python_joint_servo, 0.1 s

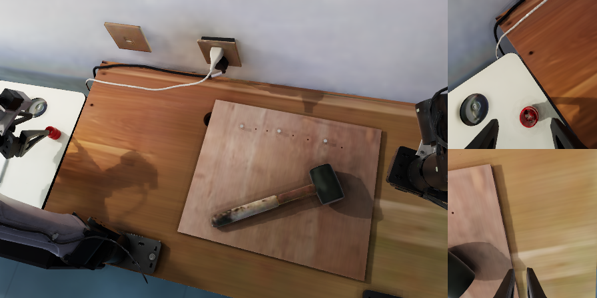R joints 17 79 56 -58 6 28, 247 -244 95, 17 -4 -98, -18 -98 1, 15. L joints 67 104 69 -53 42 102, 225 566 77, 61 -24 -75, -53 -84 -16, 58. Camera 50 -1 709, 29 17 -94, 22 -97 -11
right.servo_j([0.302, 1.373, 0.976, -1.009, 0.096, 0.484])
right.gripper.move(0.015)
left.servo_j([1.175, 1.808, 1.197, -0.919, 0.731, 1.781])
left.gripper.move(0.058)

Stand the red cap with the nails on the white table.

right.gripper.move(0.014)
left.servo_j([1.173, 1.789, 1.194, -0.910, 0.725, 1.779])
